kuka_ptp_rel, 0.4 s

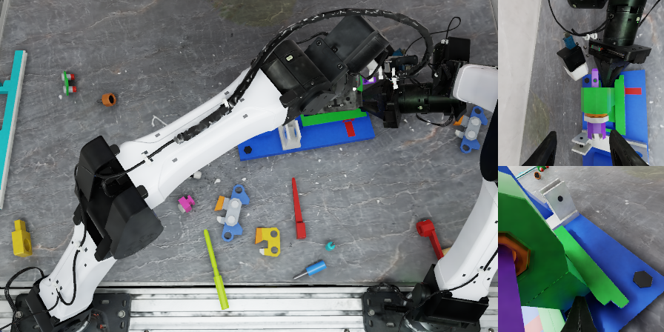R joints -9 124 72 -30 -61 -61, 406 -222 31, 20 85 -48, 87 -38 -32, 0. L joints -55 131 128 -49 -11 38, 373 -160 194, 52 -41 -75, -85 -15 -51, 52. Camera 3 6 815, 32 -1 -95, -1 -100 1

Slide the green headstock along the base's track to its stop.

R: PTP_REL {A1 0.08, A2 0.00, A3 -0.08, A4 0.12, A5 -0.04, A6 0.16}
L: GRIP(52.0)
